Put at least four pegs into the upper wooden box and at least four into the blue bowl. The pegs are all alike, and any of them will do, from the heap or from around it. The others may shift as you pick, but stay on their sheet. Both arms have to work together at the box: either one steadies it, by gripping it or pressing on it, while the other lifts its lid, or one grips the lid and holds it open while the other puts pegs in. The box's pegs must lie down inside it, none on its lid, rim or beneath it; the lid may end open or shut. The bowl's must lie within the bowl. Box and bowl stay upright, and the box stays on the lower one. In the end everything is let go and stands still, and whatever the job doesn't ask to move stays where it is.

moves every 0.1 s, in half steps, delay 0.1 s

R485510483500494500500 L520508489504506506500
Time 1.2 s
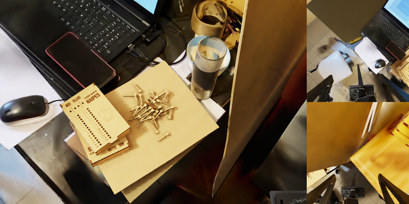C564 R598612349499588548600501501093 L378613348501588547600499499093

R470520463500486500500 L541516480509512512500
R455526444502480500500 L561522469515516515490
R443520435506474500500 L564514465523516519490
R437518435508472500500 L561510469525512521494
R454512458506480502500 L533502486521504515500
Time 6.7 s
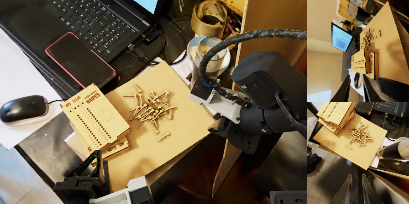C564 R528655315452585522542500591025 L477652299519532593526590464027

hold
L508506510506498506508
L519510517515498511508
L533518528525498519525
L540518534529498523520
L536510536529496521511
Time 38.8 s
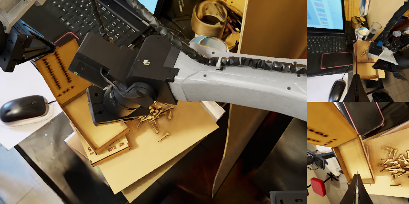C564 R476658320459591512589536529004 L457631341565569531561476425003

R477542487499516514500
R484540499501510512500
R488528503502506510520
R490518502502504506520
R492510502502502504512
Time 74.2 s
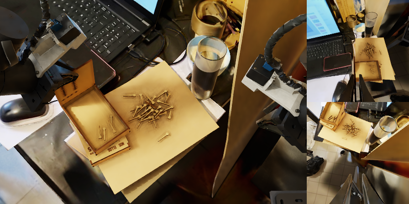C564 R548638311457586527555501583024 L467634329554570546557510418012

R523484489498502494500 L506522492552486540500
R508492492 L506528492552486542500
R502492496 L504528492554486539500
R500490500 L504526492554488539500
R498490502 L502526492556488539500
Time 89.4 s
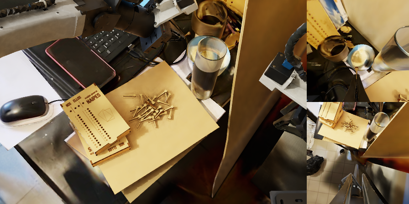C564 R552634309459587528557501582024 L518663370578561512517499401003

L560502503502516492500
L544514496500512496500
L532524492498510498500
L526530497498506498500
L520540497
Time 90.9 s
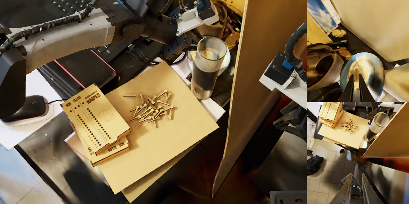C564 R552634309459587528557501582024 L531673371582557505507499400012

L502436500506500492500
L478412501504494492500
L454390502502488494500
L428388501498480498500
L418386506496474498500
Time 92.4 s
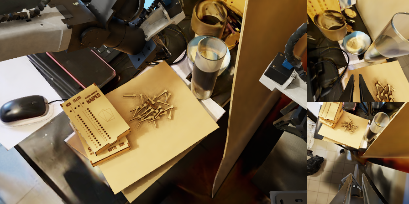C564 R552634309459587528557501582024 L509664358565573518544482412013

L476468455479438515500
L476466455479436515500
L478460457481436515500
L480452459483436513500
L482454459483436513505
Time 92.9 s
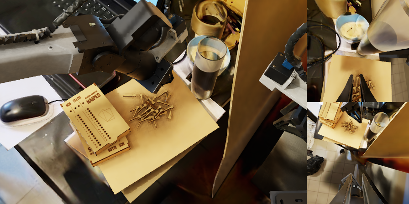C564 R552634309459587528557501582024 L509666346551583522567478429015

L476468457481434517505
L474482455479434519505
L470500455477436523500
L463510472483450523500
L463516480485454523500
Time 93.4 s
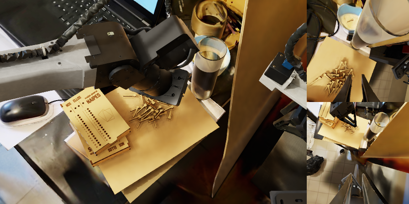C564 R552634309459587528557501582024 L513660333538589525587474457021

L465514486489458521500
L473508487491460516500
L472504495495468514500
L474504497499478512495
L478504503502484510495
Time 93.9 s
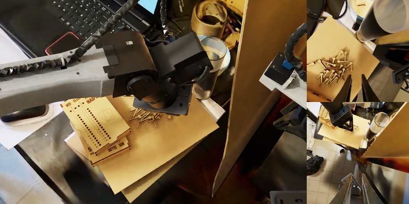C564 R552634309459587528557501582024 L512664329528593522594478475021

L482506509504486508500
L484510509504488508500
L486512509506490508500
L486510509506490508500
L484508509506492508500
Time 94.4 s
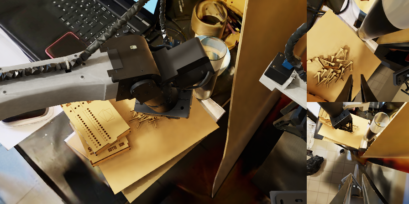C564 R552634309459587528557501582024 L512666328526594521595479478018

L482506511506492508500
L481504513506492508500
L480502511506492508500
L478502511506492508500
L478502511506492510500
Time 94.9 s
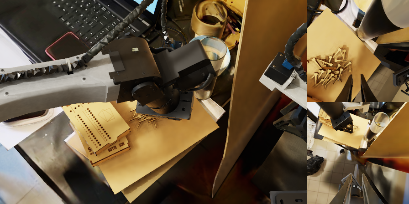C564 R552634309459587528557501582024 L512666327527594522595478478018

L482500509504492508500
L486496507504494506500
L492496504
L496494502
L500494500
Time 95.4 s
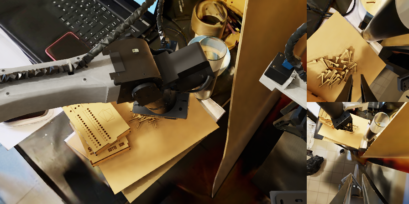C564 R552634309459587528557501582024 L510667329522594525597483481018

L504494500
L504494500
L504496500
hold
hold
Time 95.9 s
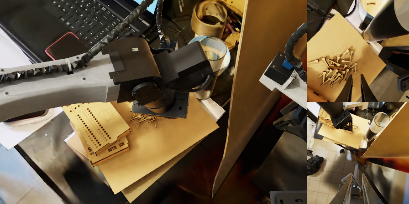C564 R552634309459587528557501582024 L509667329521594526597483481018

L504510490498502500500
L503520482496504504500
L503528478496504506500
L501536480496504508500
L497536488496502508500
L496532494496502506500
L494530498496500506500
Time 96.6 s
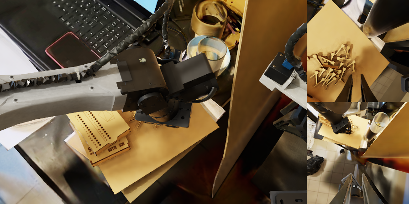C564 R552634309459587528557501582024 L510670326519595524597486479018

L494530498496500506500
L492536498496500506500
L492536498496500508500
L492530498496500506500
L494524498496500504500
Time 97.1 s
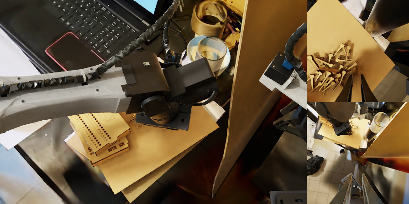C564 R552634309459587528557501582024 L510674326517596523597488479018

L494520498
L494520498
L494520498496500504495
L494520498496500504495
L494520498496500504494
L494518496
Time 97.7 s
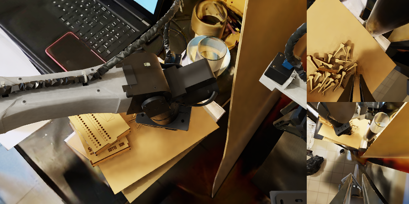C564 R552634309459587528557501582024 L510674326517596523597488479013

L496518496
L496518496
L496518496
L496516496
L496516494498502504495
L496516496498500504495
L496516496498500504495
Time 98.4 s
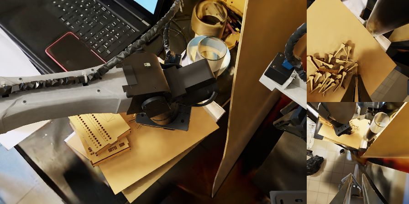C564 R552634309459587528557501582024 L510674326517596524597488479005

L496514498
L496514498
L498516498
L496514498
L498514498
L498494498500500498500
L500472498502500494500
L502442500503500488500
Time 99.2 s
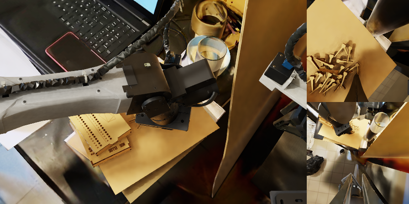C564 R552634309459587528557501582024 L510674326516596524597489479000

L504412502505500482500
L504414502505500482500
L504416500505500482500
L506418502505500484500
L510416506507500482500
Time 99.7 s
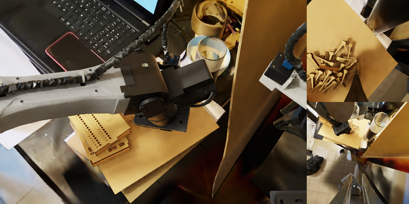C564 R552634309459587528557501582024 L509674325517596522597488479000

L510416508507500482500
L510416508507500482500
L508420506507500484500
L508434506505500486500
L506456504506500492500
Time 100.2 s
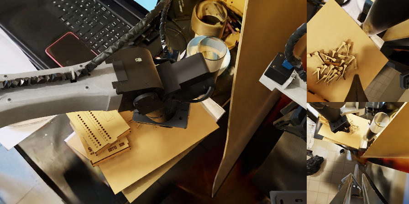C564 R552634309459587528557501582024 L510667325522595523596483479000

L502482504
L498504502
L496508504
L498508504
L498508504
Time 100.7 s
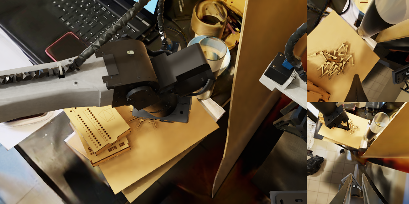C564 R552634309459587528557501582024 L511663325525594524596480478000

L500506502
L500508502
L500508502
L500506502
L502508500
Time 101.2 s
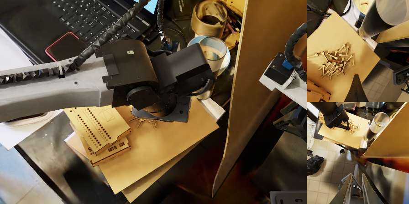C564 R552634309459587528557501582024 L510663325525593526596481479000

L502506500
L502512504498500500522
L502518510498498500522
L502524508498498502515
L502532510
L502538510496498504500
L500538508496498506500
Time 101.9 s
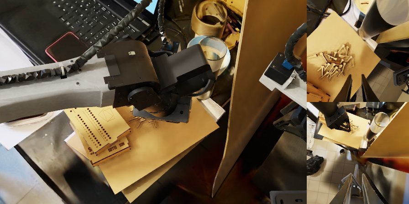C564 R552634309459587528557501582024 L511663326525593526596481479021

L498532506496498506500
L500528504
L500524504
L500520502498500502500
L498526502498500504500
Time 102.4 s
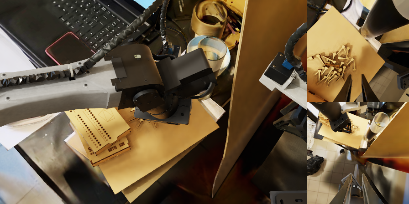C564 R552634309459587528557501582024 L511667326522594525596483479021

L496534502496500506500
L496534502496500506500
L496532502496500506500
L496524502
L498518502
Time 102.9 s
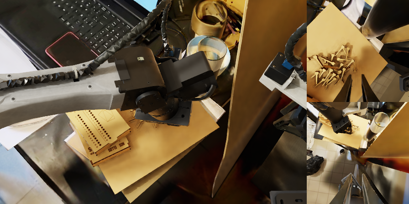C564 R552634309459587528557501582024 L511669326521595525596484479021

L498516502
L498516502
L498514502
L498508502
hold
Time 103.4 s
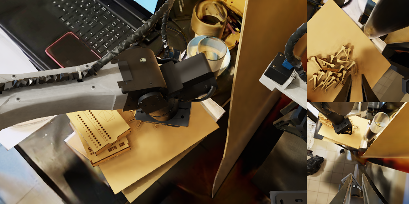C564 R552634309459587528557501582024 L510671327520595524597485480021

hold
hold
hold
hold
hold
hold
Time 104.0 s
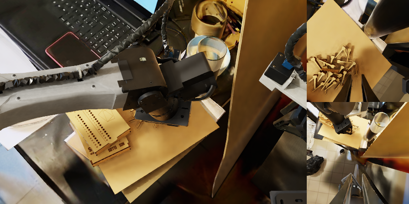C564 R552634309459587528557501582024 L510672327520595524597485480021

hold
L502502494
L502506490500502502500
L501510488
L501514488
L500518492500500504500
L498520492
L498522490498500506500
L498522490498500506500
L498522490
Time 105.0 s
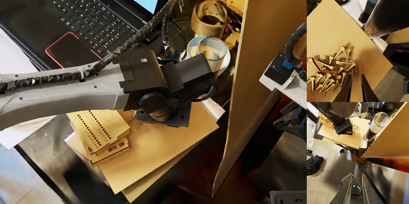C564 R552634309459587528557501582024 L510673327519595523597485480021

L498518490
L498518490
L498518490
L498518490
L498518490
L498518490
L498518492
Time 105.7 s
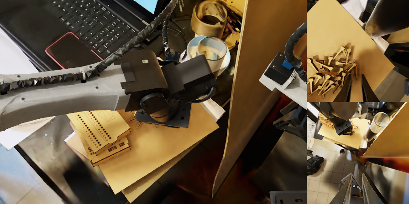C564 R552634309459587528557501582024 L510674327519595523597486480021

L496516492
L496516492
L496516492
L496516494
L496516494
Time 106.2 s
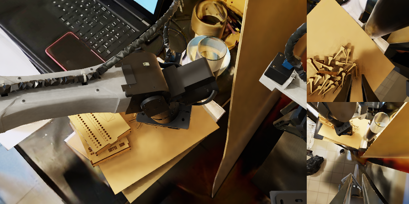C564 R552634309459587528557501582024 L510674327518595525597487479021

L496516494496500504500
L496516494496500504500
L496516494496500504500
L496516494494500504500
L496516492494500504500
L496516492494500504500
L496516494496500504495
L496516494496500504495
L496514494496500504494
L496514494494500504494
L496514494496500502494
L498514494496500502495
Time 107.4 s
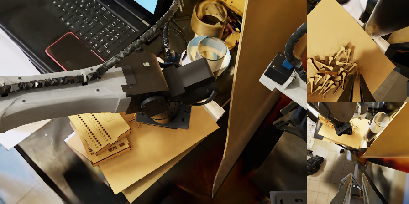C564 R552634309459587528557501582024 L510674327518595525597487479014

L498512494496500502495
L498512494496500502495
L498512496496500502495
L498512496496500502495
L498512496496500502495
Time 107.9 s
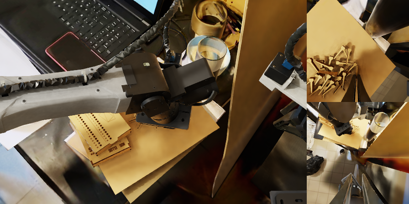C564 R552634309459587528557501582024 L510674326518595525597488479005

L498512496496500502495
L500490496498500498507
L500468496500500494500
L504438498501500486500
L506408498503500480500
L504410498503500480500
L504412500505500482500
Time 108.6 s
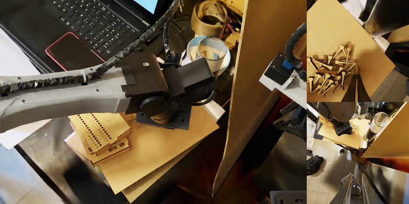C564 R552634309459587528557501582024 L510674326518595524597487479005

L504414508507498484500
L505414512509498484500
L505414512509498484500
L505414512509498484500
L507416512509498484500
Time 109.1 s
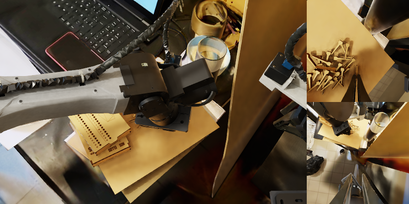C564 R552634309459587528557501582024 L510673324519596521596485478005

L507428512509498486500
L507450512508498490500
L502480510506498496500
L498502508
L496510504
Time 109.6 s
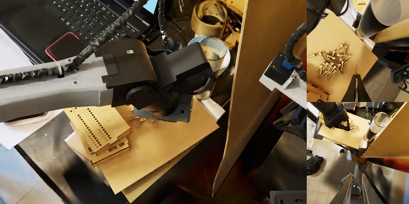C564 R552634309459587528557501582024 L512662325527593525595478478005

L498510502
L498510500
L498510500
L500510500
L500510498
L500510498
L500510500
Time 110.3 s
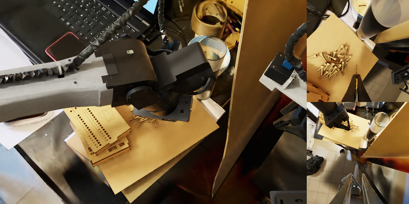C564 R552634309459587528557501582024 L511662326526593526595479478005

L500506500
L502504500
L502504500
L500504500
L500504500
L500504500
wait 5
L499502514504508498500
L497500528508518494500
L496496544516530489500
L497474562521540483500
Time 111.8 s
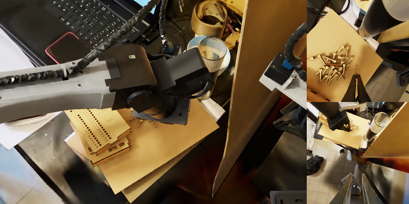C564 R552634309459587528557501582024 L510668327525594525595482475005

L507444570527546473500
L517430571528552467500
L523432569530556467500
L523440567531558469500
L521444565531560471500
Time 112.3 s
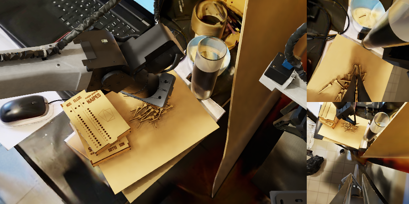C564 R552634309459587528557501582024 L506668339535589528587480455005

L521442563531560471500
L521438563533560470500
L521434561535560468500
L521434557535560468500
L521434555535562468500
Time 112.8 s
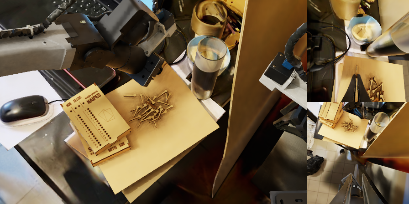C564 R552634309459587528557501582024 L504669354553581526566480428005

L526434551535562468500
L530442547535562468500
L544454542533562470500
L556464539533560472500
L578472532529554475500
